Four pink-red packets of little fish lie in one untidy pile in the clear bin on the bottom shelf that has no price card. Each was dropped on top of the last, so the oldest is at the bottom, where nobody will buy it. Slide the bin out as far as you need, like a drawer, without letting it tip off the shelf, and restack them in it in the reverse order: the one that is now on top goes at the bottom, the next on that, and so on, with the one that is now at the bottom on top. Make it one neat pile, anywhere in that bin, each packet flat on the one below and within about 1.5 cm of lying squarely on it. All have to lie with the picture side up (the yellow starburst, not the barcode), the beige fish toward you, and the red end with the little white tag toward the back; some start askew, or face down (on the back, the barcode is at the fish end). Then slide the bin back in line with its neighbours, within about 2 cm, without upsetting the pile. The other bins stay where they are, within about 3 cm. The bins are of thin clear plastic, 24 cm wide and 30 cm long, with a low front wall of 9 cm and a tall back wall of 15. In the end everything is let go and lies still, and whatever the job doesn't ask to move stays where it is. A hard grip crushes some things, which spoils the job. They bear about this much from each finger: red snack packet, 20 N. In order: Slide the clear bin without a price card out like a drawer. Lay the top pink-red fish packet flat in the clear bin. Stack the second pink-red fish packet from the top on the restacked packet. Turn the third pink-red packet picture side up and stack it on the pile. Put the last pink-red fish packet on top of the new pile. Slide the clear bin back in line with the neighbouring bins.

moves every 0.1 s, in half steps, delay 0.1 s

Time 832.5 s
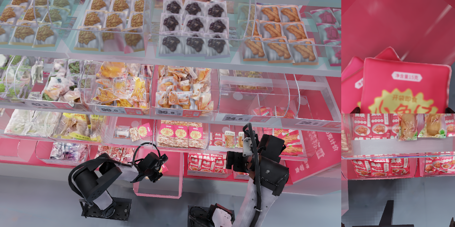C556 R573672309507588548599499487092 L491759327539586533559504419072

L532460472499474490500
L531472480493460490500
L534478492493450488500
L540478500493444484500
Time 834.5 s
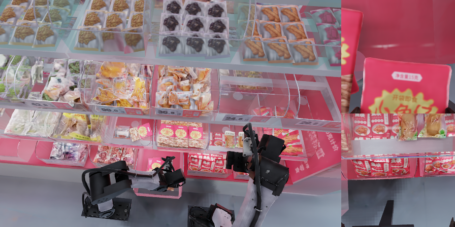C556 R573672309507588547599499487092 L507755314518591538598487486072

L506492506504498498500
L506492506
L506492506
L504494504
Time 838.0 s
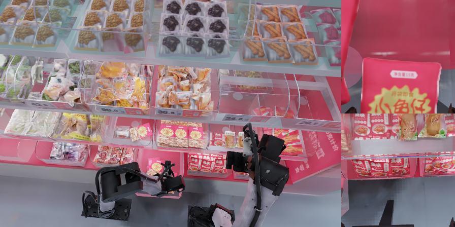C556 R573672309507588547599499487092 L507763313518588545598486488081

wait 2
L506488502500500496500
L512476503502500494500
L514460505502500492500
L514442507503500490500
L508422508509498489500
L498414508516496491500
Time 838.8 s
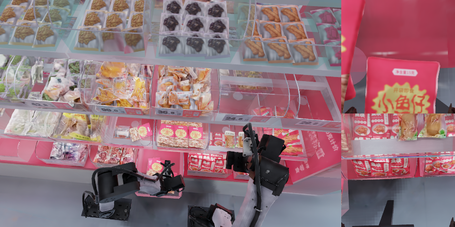C556 R573672309507588547599499487092 L506760313518588545598486488081

L468412504518494503500
L440416501521492513500
L446434503517492511500
L466454506514494505500
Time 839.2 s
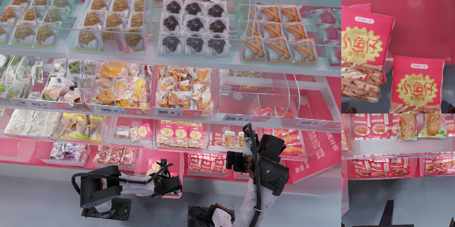C556 R573672309507588547599499487092 L499749312511585551599494489081

L474472505510494505500
L478478503506496506500
L484478503504498504500
L488478501504498500500
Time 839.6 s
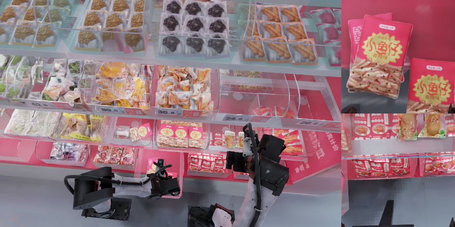C556 R573672309507588547599499487092 L494746313505583555600500491081

L490476501504498500500
L488478501504498500500
L494482502
L498484502
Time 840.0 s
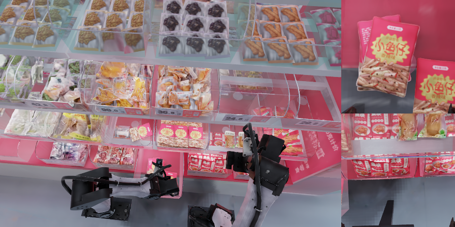C556 R573672309507588547599499487092 L492744312503583556600502491081

L498486500
L500486500
L500488500
L500488502
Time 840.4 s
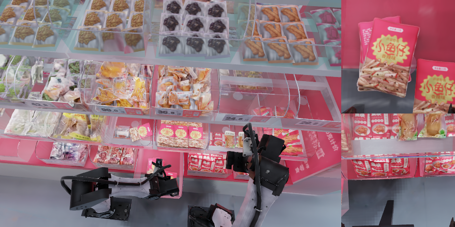C556 R573672309507588547599499487092 L492744312503583556600502492081

L500490502
L500494500
hold
hold
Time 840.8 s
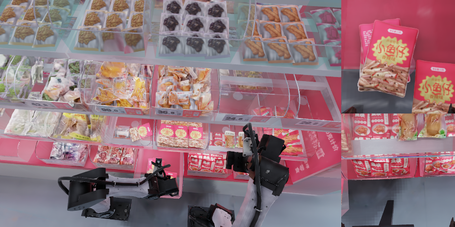C556 R573672309507588547599499487092 L492742313504582557600501492081

hold
hold
L478518507494506508511
L459538512487510517511
L457562526481518515506
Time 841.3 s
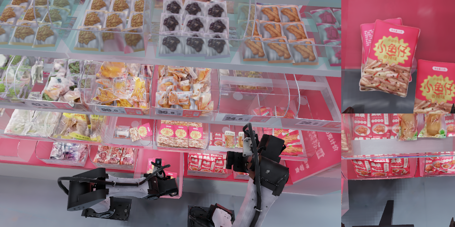C556 R573672309507588547599499487092 L490743313503583556600502491088

L474570536478522507500
L484564527478524507500
L485562517481524511500
L491556515482522509500
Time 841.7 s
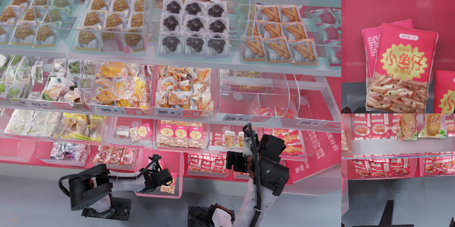C556 R573672309507588547599499487092 L486751319505586551599502487091

L493550514486518507500
L492540506488514507500
L494536504490512505500
L498532506492508502500
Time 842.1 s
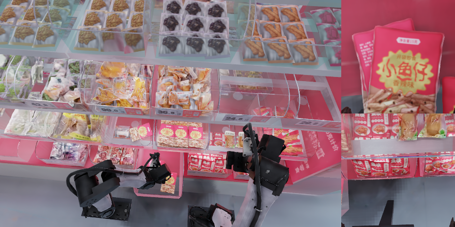C556 R573672309507588547599499487092 L486756323508587548598502481091

L496530508492506502500
L496530506494506502500
L498528508494504502500
L496530508494504502500
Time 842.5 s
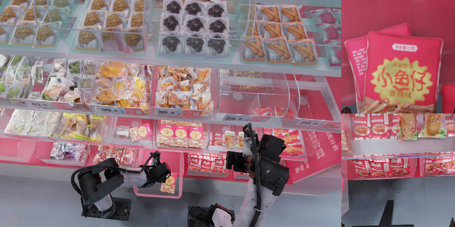C556 R573672309507588547599499487092 L487758324509587548598501479091

L496526506494504502500
L496520504494504502500
L494518498494504502500
L496516500494504502500
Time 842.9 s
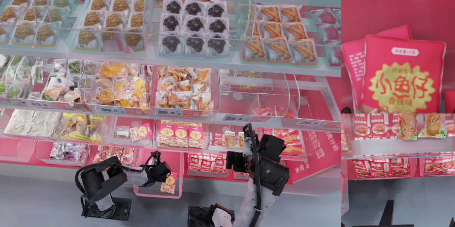C556 R573672309507588547599499487092 L488759326509587548598501479091

L496518498494504502500
L494518498494502502500
L496514498494502502500
L496508498
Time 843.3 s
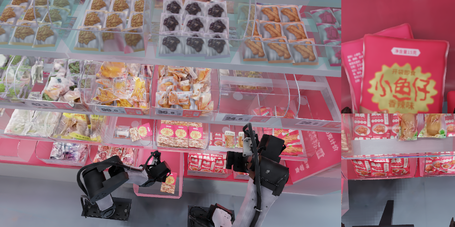C556 R573672309507588547599499487092 L487761326509588546598501478091

L498504498
hold
hold
L498500500500500500495
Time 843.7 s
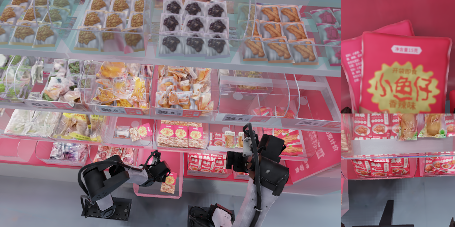C556 R573672309507588547599499487092 L487761325509589545597501477091

L500500500500500500495
L500500500500500500495
L500500500500500500495
L500500500500500500495
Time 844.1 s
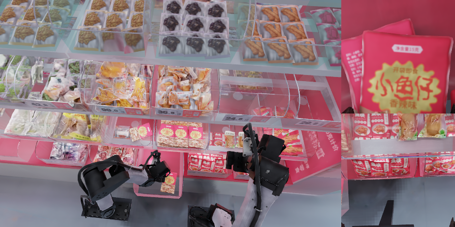C556 R573672309507588547599499487092 L487762325509589545597501477085

L500500500500500500495
L500500500500500500495
L500500500500500500495
L500500500500500500495
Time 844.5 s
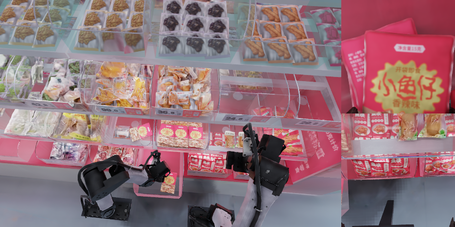C556 R573672309507588547599499487092 L487762325509589545597501477078

L500500500500500500495
L500500500500500500495
L500500500500500500495
L500500500500500500495
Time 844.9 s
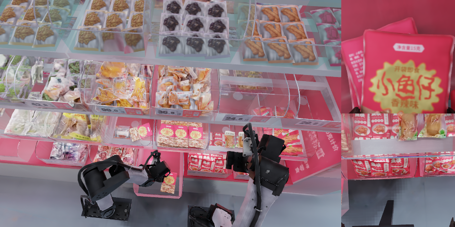C556 R573672309507588547599499487092 L487762325509589545597501477074

L500500500500500500495
L508486502502500496508
L514474501506500492500
L523460487505498490500
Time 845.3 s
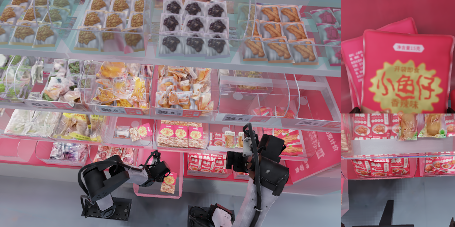C556 R573672309507588547599499487092 L487762325509589545597501477074

L528450472505498488500
L545460453499496488500
L559472449495490490500
L552478467497488490500
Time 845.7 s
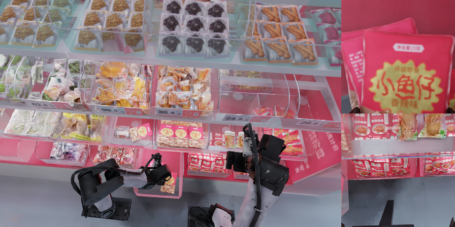C556 R573672309507588547599499487092 L489758319510590543597500475074

L557482477499486486500
L551488477499488490500
L553490475499490490500
L549488479499490490500
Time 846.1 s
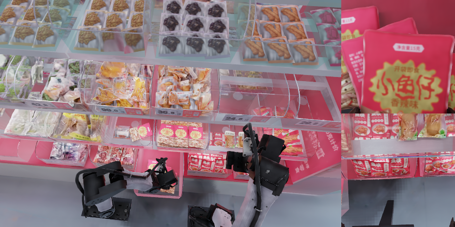C556 R573672309507588547599499487092 L496758314512591540598497478074

L535486488500490492500
L531488488502492494500
L531488488502494494500
L533488486502494494500
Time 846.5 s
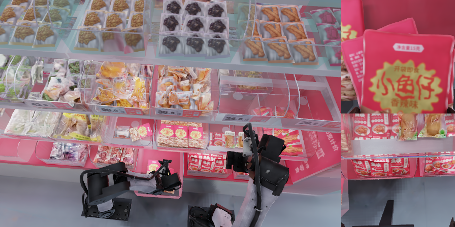C556 R573672309507588547599499487092 L500758311512591539598495481073

L531488490502494494500
L529488490502494494508
L527488488502496494500
L526488491502496494500
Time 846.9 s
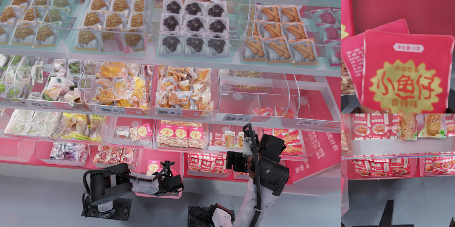C556 R573672309507588547599499487092 L503758310513591539598493482072

L522488493
L518490497
L516490497
L516488497
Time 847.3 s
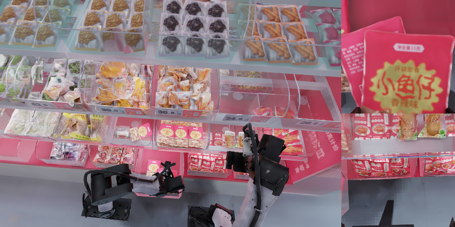C556 R573672309507588547599499487092 L503758309514591539598492483071

L516488497
L514490499
L508494502
hold
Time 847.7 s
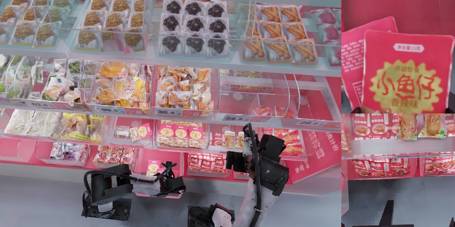C556 R573672309507588547599499487092 L505756308515591539598491484071

hold
hold
hold
hold
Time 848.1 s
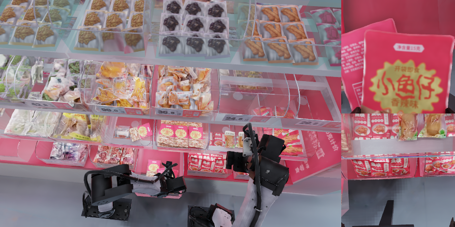C556 R573672309507588547599499487092 L506756309515591540598491484071

R500500500500500500474 L508474506502500494500
R500500500500500500474 L519448513503500488500
R486508497498500500488 L520420507505500486500
R473518491496500502500 L522398501509498483500
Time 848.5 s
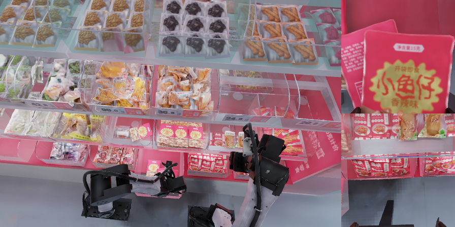C556 R573672309507588547599499488067 L506754309514591540598491484071

R477518491 L518416499509498485500
R471522488496506500500 L499430484510498491500
R461530488496506498500 L474436471508496500500
R455536487496508498500 L468430466510496501500
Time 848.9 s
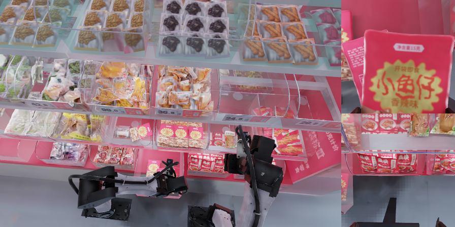C556 R567675308504589546600500493067 L505743307515589543598491483071

R457536488498512498500 L467426486508496496500
R456538493498516498500 L456430504504498496500
R454538495500518498500 L443434513502500498500
R472530498500520498500 L455450511
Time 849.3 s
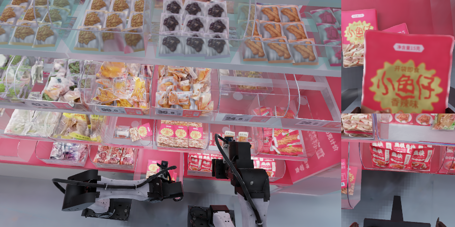C556 R556680306501589545600499498067 L498733303512588545598495483071

R474528497502522498500 L451454517500506498500
R464530498504520498500 L441454517498508500500
R452538497502518498500 L429448518496510502500
R470528502504520498500 L449464511496512500500
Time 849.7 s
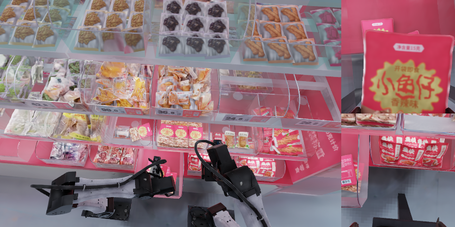C556 R547686304502590543600499499067 L489723305512588546598495483071

R472528504504522498500 L446472507494512502500
R464534502502518496500 L434476506492514506500
R454542499500516496500 L422470506492514506500
R466534502502516496500 L444476503494514502500
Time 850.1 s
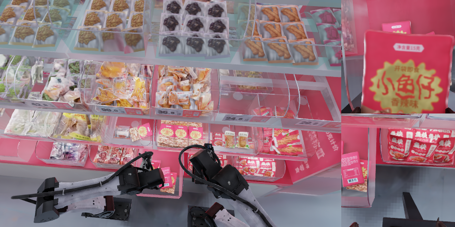C556 R539691303503591542600499497067 L478717307511589544598498481071

R468534502502516496500 L442482501494514502500
R466538502504514494500 L434484502492514504500
R458546500502510494500 L422480502492514504500
R470538502502510494500 L442486499494516502500
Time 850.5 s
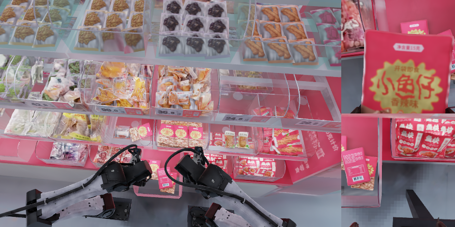C556 R531697302505591540600497495067 L466713309509590542598500480071

R470540504502510494500 L446486499494518502500
R464544506504508494500 L438484500492520502500
R458554506502508494500 L428478500492520500500
R474542505502508494500 L458478498496524498500
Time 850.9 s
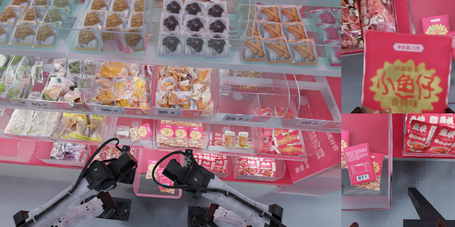C556 R523705302507592538600495494067 L453710310506592539598502480071

R472544508504506496500 L476482495498528496500
R463550510504504498500 L478486495496526496500
R455562513 L468484496496522496500
R457568512502504496500 L486486497500522494500
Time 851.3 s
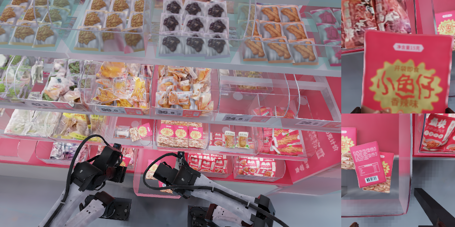C556 R515712303507592538600495493067 L444707310506593537597503478071

R457568512 L504490496502522494500
R457568512502504498500 L514494495502518494500
R474550507 L512494495502512494500
R484552507 L510494497502508494500
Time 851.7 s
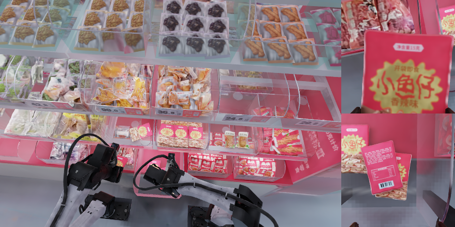C556 R506723305506593537600496493067 L443707310507593535596503472071

R484554507502502498500 L510494497502506492500
R484560507 L506494498502504494500
R492554504502500496500 L504496498
R496538502
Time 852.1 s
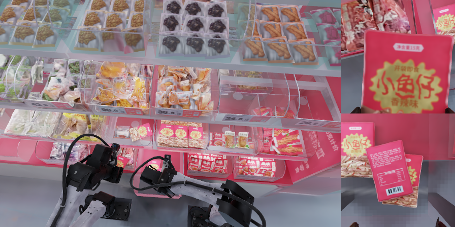C556 R502731307505592538600498492067 L443706310510593536595501469071

R500532502
R498530502
R500530502502502498500
R502528502
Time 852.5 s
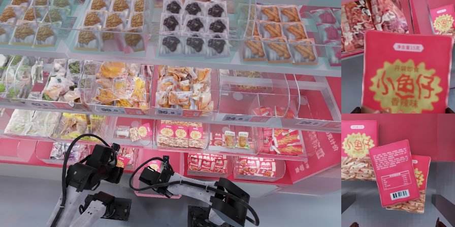C556 R500735308504592538600499492067 L444706310511593536595500468071

R502526502
R502526502
R504526502502502496500
R504522502
